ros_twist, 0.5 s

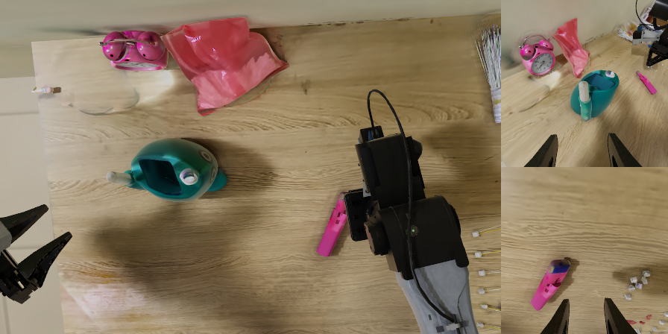R 363 -48 63, -10 -5 -99, 42 -91 0, 35. L 248 380 181, 70 -54 -47, -48 -84 24, 48. Camera 480 134 809, -14 2 -99, 24 -97 -5

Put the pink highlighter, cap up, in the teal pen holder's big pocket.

right_twist: {linear: {x: -0.005, y: 0.056, z: -0.005}, angular: {x: -0.03, y: 0.06, z: -0.31}}
right_gripper: {position: 0.044}
left_twist: {linear: {x: 0.000, y: 0.000, z: 0.000}, angular: {x: 0.00, y: 0.00, z: 0.00}}
left_gripper: {position: 0.048}
